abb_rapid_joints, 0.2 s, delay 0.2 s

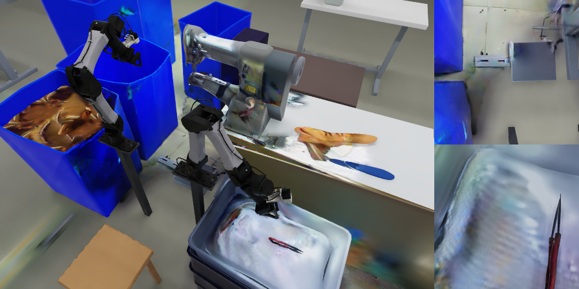R joints -102 93 42 5 -12 -25, -44 -628 49, 7 -70 -71, -96 -24 15, 35. L joints 11 76 99 -85 8 11, 271 267 306, 47 -3 -88, -2 -100 2, 92. Camera -596 -645 1021, 59 30 -75, 45 -89 0
T_ROB_R: MoveAbsJ [-102.1,92.6,41.6,5.3,-11.9,-25.3], vmax, fine, tool0;
T_ROB_R: g_MoveTo 34.7;
T_ROB_L: MoveAbsJ [11.5,76.0,99.3,-85.2,7.5,10.8], vmax, fine, tool0;
T_ROB_L: g_MoveTo 92.0;

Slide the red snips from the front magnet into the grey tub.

T_ROB_R: MoveAbsJ [-99.4,80.9,41.7,-12.0,-25.1,-22.6], vmax, fine, tool0;
T_ROB_R: g_MoveTo 36.6;
